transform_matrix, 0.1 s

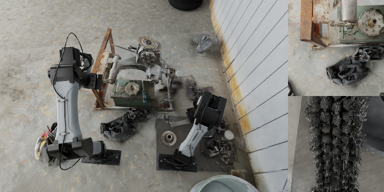R 292 -329 128, -3 -1 -100, -95 -32 3, 33. L 280 252 514, 48 -2 -88, -2 -100 1, 92. Camera -126 -18 1110, 51 2 -86, 8 -100 2
right matrix: 0.316 -0.948 -0.033 0.292 -0.949 -0.316 -0.009 -0.329 -0.002 0.034 -0.999 0.128; gripper: 0.033
left matrix: 0.876 -0.021 0.481 0.280 -0.015 -1.000 -0.016 0.252 0.482 0.007 -0.876 0.514; gripper: 0.092

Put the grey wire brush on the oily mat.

right matrix: 0.574 -0.819 0.002 0.272 -0.818 -0.574 -0.039 -0.327 0.033 0.021 -0.999 0.140; gripper: 0.015
left matrix: 0.876 -0.021 0.482 0.280 -0.015 -1.000 -0.016 0.252 0.482 0.007 -0.876 0.514
